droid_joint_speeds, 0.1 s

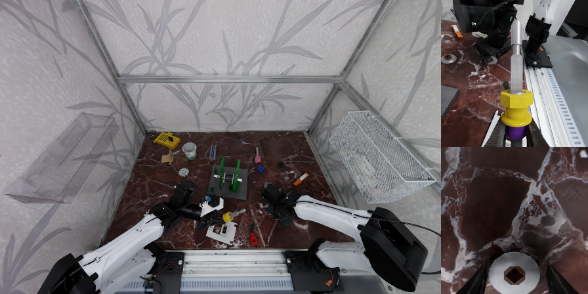R joints 38 80 34 -42 14 79, 181 -217 18, 18 -17 -97, -67 -74 1, 64. L joints -33 59 25 -7 56 24, 126 50 157, -12 -92 -38, -98 5 20, 22. Camera -51 61 800, 64 -1 -77, -1 -100 0

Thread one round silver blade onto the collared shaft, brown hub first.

[0.00, -0.01, 0.00, -0.01, 0.00, 0.00, 0.32, 0.00, 0.00, 0.00, 0.00, 0.00, 0.00, 0.88]
